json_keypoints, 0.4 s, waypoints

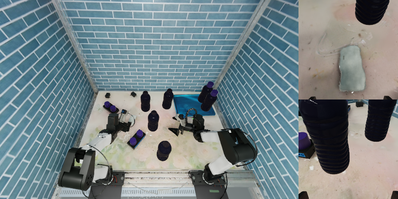R 322 -112 101, 41 87 -29, 90 -43 -1, 93. L 344 223 90, 72 -31 -63, -39 -92 1, 72. Camera -115 70 882, 65 -2 -76, -1 -100 2
{"right": {"points": [273.2, -215.9, 135.5, 270.9, -87.6, 101.4, 373.4, -136.1, 100.8]}, "left": {"points": [257.6, 259.5, 164.7, 325.9, 180.4, 89.9, 361.4, 265.2, 89.1]}}

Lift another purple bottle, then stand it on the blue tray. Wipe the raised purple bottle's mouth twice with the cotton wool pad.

{"right": {"points": [272.9, -197.6, 132.3, 257.6, -69.4, 100.8, 365.2, -107.7, 99.6]}, "left": {"points": [257.7, 259.5, 164.8, 325.9, 180.3, 90.1, 361.4, 265.2, 89.2]}}
